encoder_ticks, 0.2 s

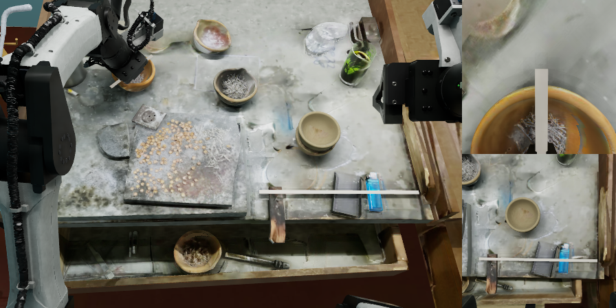R joints -13 77 99 -84 -7 -12, 275 -270 313, 48 1 -87, 2 -100 0, 94. L joints -5 136 114 -48 6 38, 540 166 41, 33 -13 -93, -67 -73 -13, 6. Camera -3 -1 703, 45 -6 -89, -3 -100 6
1903,2920,3169,1095,1968,1908,94,1993,3600,3349,1503,2113,2478,6

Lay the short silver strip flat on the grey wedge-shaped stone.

1903,2920,3169,1095,1968,1908,94,1992,3586,3346,1491,2113,2476,3
